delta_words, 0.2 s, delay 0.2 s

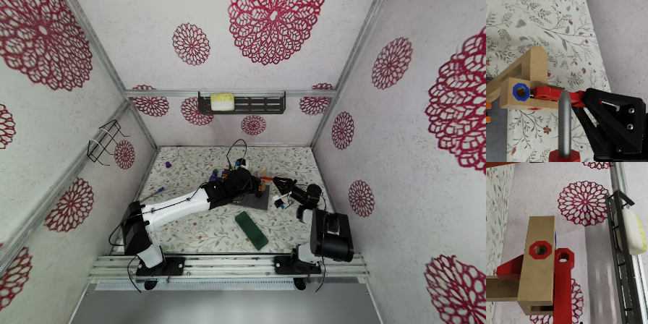R 162 692 453, -77 0 64, 1 -100 1, 14. L 65 632 408, 62 52 58, 74 -63 -23, 13. Camera 887, 0 77 64, 100 0 0

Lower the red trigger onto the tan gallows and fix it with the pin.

R left 1 down 9 tipaway 1 close 14 L close 13
